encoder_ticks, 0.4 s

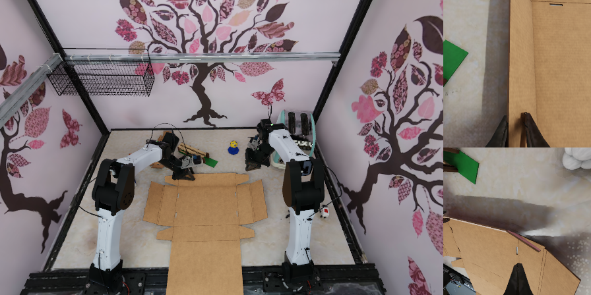R joints 8 120 102 -70 -25 8, 405 -186 106, 1 42 -91, -1 -91 -42, 0. L joints -18 129 99 -49 36 68, 412 60 41, -3 -61 -79, -100 0 4, 19. Camera -143 -54 879, 65 -2 -76, -3 -100 0
2135,3410,3214,1254,1768,2137,0,1845,3520,3176,1493,2462,2817,19

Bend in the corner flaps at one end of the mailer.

2135,3410,3214,1254,1768,2137,0,1867,3684,3439,1162,2556,2840,16
